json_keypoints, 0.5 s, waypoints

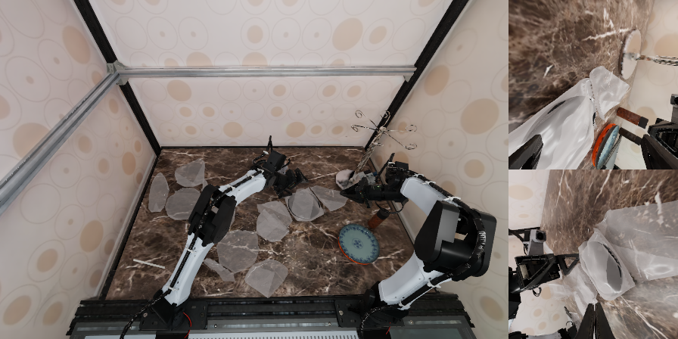R 375 -296 124, 38 70 -60, -31 -52 -80, 0. L 435 -134 80, 13 -78 -61, 12 -60 79, 96. Camera -58 62 795, 64 -1 -77, -1 -100 1
{"right": {"points": [329.9, -380.4, 196.8, 378.6, -291.1, 132.4, 372.3, -301.4, 116.4]}, "left": {"points": [419.8, -40.9, 153.3, 442.3, -169.3, 125.4, 428.3, -99.6, 34.0]}}

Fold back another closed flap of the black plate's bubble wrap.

{"right": {"points": [329.9, -380.4, 196.8, 378.6, -291.1, 132.3, 372.3, -301.4, 116.4]}, "left": {"points": [406.4, -70.9, 151.0, 429.2, -199.2, 122.8, 414.9, -129.2, 31.5]}}
